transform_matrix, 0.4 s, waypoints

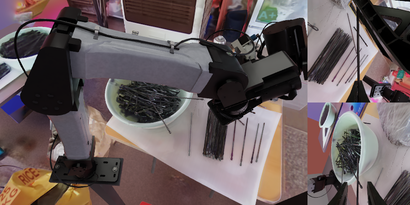R 229 9 189, 36 74 -57, 24 -66 -71, 31. L 126 -21 183, 49 -39 -78, 29 -77 57, 3. Camera -185 172 574, 63 5 -78, 5 -100 -3
right matrix: 0.904 0.237 0.357 0.229 -0.118 -0.663 0.740 0.009 0.412 -0.710 -0.571 0.189; gripper: 0.031
left matrix: 0.822 0.287 0.492 0.126 0.503 -0.769 -0.393 -0.021 0.266 0.571 -0.777 0.183; gripper: 0.003

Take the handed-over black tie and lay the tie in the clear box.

right matrix: 0.903 0.242 0.354 0.232 -0.112 -0.663 0.740 0.016 0.414 -0.708 -0.572 0.181
left matrix: 0.828 0.279 0.486 0.126 0.491 -0.779 -0.388 -0.021 0.271 0.561 -0.783 0.183; gripper: 0.000
